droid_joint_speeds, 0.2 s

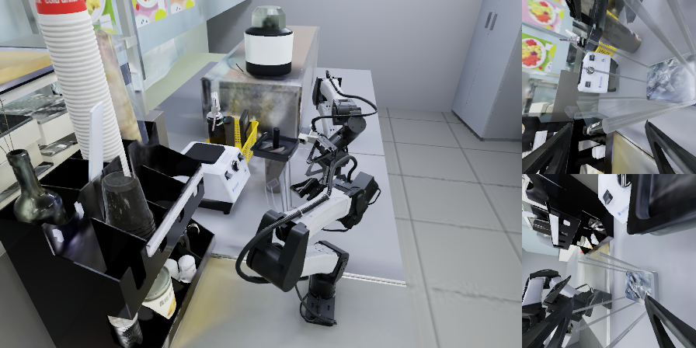R joints 107 36 31 -41 53 105, 75 -61 181, 63 64 -44, 2 -57 -82, 92. L joints -120 34 26 -58 -68 6, 82 100 166, 72 -60 -34, -47 -7 -88, 91. Camera 21 929 777, 18 -83 -54, -98 -21 0

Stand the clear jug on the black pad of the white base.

[-0.02, -0.02, -0.04, 0.02, -0.04, 0.10, 0.00, 0.00, 0.05, -0.26, 0.31, -0.05, 0.09, 0.00]
